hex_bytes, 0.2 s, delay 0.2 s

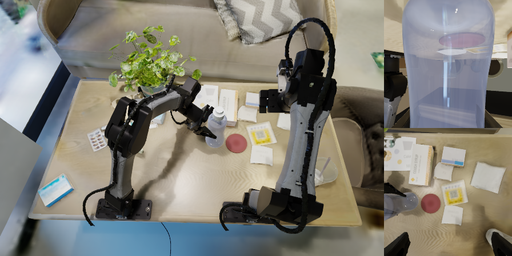R 246 604 407, 2 89 46, 100 -1 -2, 93. L 78 802 431, 80 47 -38, 43 1 90, 63. Camera 905, -2 88 48, 100 2 0

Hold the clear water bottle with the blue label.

8008008008008008000007FC7FC7FB7F77FD801C0F
